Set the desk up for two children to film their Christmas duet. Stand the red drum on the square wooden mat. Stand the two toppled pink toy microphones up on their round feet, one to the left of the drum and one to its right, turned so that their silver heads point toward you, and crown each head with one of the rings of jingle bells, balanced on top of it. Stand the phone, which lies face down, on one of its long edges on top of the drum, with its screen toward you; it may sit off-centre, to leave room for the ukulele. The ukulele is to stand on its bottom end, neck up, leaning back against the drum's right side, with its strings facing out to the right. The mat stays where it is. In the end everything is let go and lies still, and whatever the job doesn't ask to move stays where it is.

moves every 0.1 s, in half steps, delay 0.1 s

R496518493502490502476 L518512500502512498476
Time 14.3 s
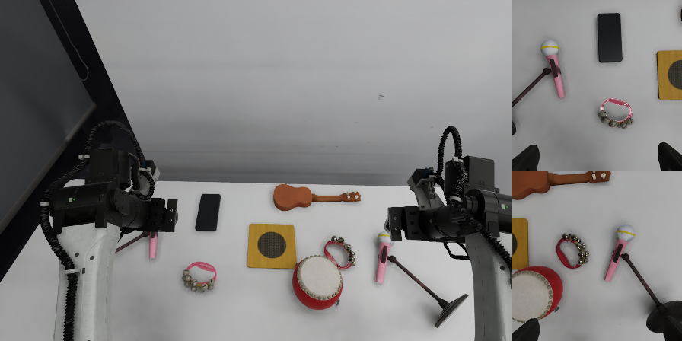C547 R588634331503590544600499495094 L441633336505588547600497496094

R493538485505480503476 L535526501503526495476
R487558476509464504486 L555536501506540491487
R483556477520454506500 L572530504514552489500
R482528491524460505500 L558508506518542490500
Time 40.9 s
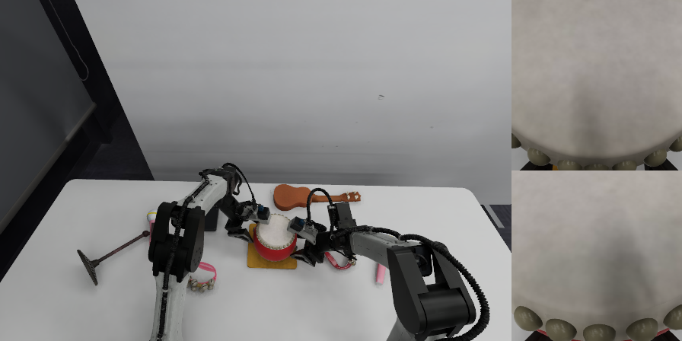C547 R529697351431568524535502594070 L498695361557579478467498406070

R453456512517518515500 L538494498494528483500
R453456512519516514500 L538496494494526483500
R457454517519510514500 L537496492493520485500
R459454519519504514500 L537498490493516485500
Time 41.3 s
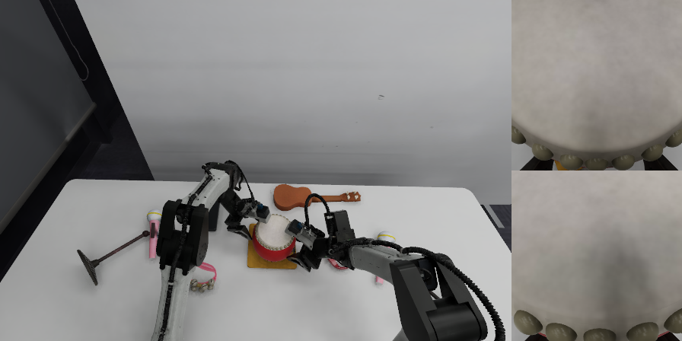C547 R528697348435568532546502589070 L498694363555579471455499411070

R460454524519500514500 L537500490493510485500
R462454526521496514500 L538500488493508487500
R464454526521496514500 L538502488491506487500
R465454528521494514500 L538502488491504487500
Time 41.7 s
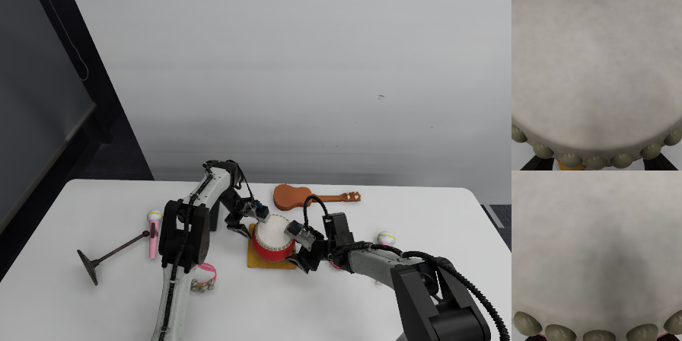C547 R527697348436568534549503587070 L498694363554579470452500412070

R464454526521494512500 L538502488491504487500
R464454526521494512500 L536502487491504487500
R467456527521494512500 L536500487491502487500
R467456527521494512500 L538500486491502487500
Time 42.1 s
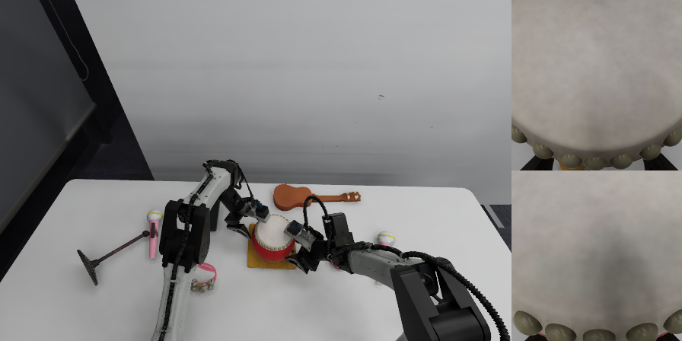C547 R527697348436569534550503587070 L498694363554579470451500413070

R467456527521492512500 L538500486491502487500
R474464522518494511500 L529500492494502489500
R479474519514496507500 L522498496494502493500
R482482514511498506500 L515502501497502496500
R488488511507500503500 L509504506500500498500
R499490504507500503500 L498508511
R510492498 L487508517500500500500
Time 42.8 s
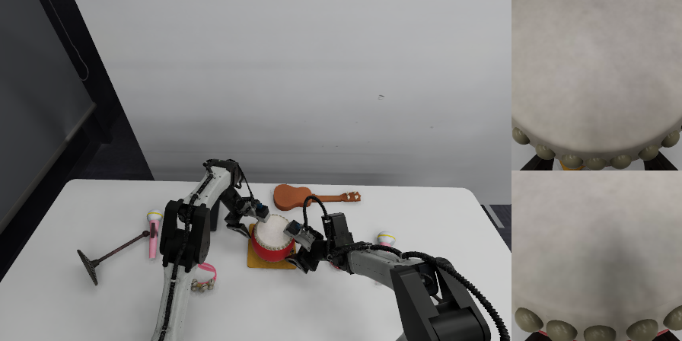C547 R527697348436568535550503587070 L498694363553579470450500413070

R525484491506500501500 L475496526508500498500
R538472486506500501500 L465488530512500498500
R560466482502500498500 L439484529515492503500
R574470471494502493500 L419476531518486507500
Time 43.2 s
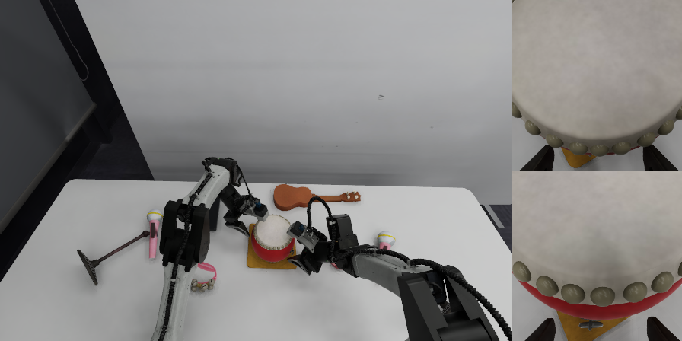C547 R530694347436567537551501586070 L497693365554579471449503414070

R567484466488500492500 L422472526518486509500
R568494466479502486500 L420470518516482517500
R576496470474506481500 L419476514513476522500
R571492479476506480500 L426486509509476525500
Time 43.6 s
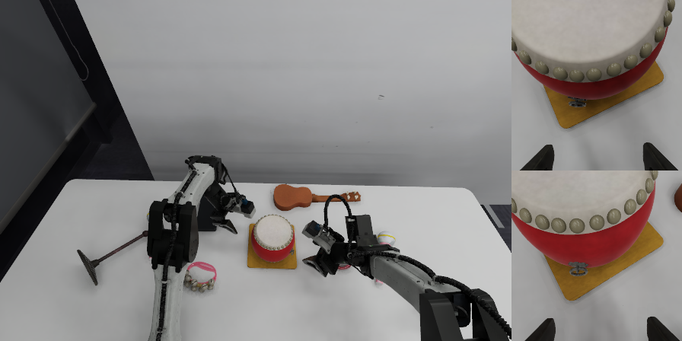C547 R541691343441572536555503583070 L486690365553581475455502411070

R582488481477510476500 L419492512508470527500
R589492478474510473500 L413494516508468529500
R587496478474512473500 L417494515508468527500
R591496475472510471500 L413492516508466529500
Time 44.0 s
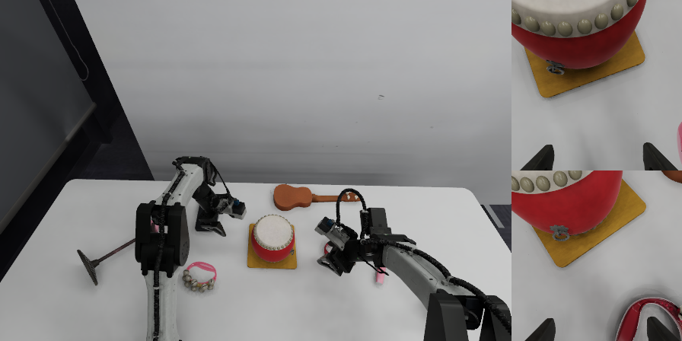C547 R553689342449580532561507579070 L476689363546586478465495407070

R594500471470510471500 L411490516508466531500
R594502471468510472500 L415492515508468529500
R597508466466510472500 L413492514508466531500
R598512462461508471500 L411492512508466531500
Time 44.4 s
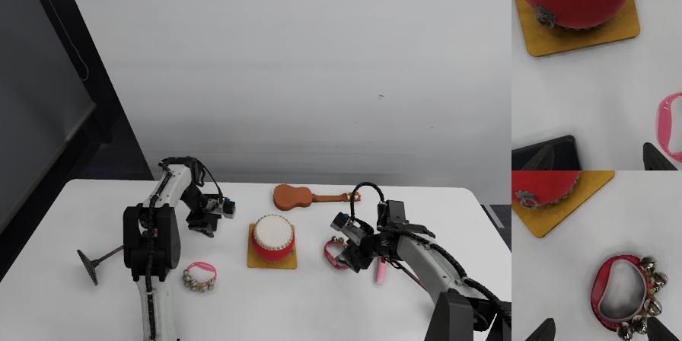C547 R565686341460587529567506574070 L465688361539590481478489403070

R598510460461508471500 L410492510508466531500
R602506459461508471500 L409490513508466531500
R601506455460508473500 L408492511506466531500
R601506455460506473500 L410492510506466531500
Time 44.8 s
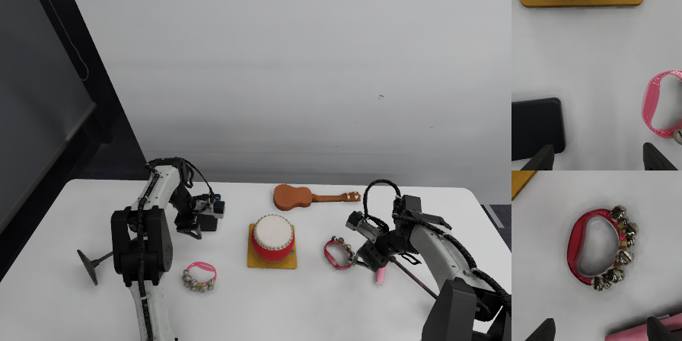C547 R579685339473594520573506568070 L455688359531594484492485401070

R601504453456506474500 L403492505505464534500
R600502451454508473500 L398490502505462536500
R584502452456506476500 L407488503505466534500
R585502448454508475500 L402488500503464536500
